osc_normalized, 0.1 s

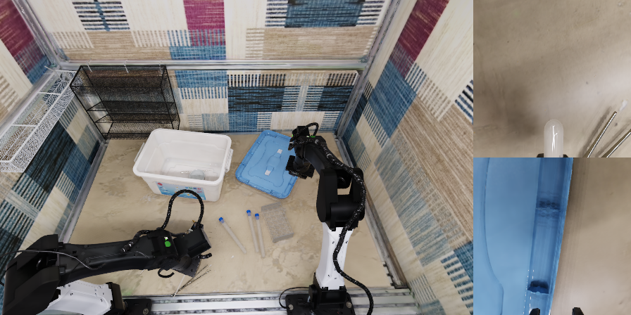R 450 -312 67, 21 -9 -97, -39 -92 0, 21. L 129 93 46, 19 -10 -98, -38 -92 2, 9. Camera -122 -53 886, 63 -2 -77, -3 -100 0

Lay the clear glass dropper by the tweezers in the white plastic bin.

[0.000, 0.000, 0.000, 0.000, 0.000, 0.000, 0.53, 0.001, 0.012, 0.013, 0.009, 0.006, -0.002, 1.00]
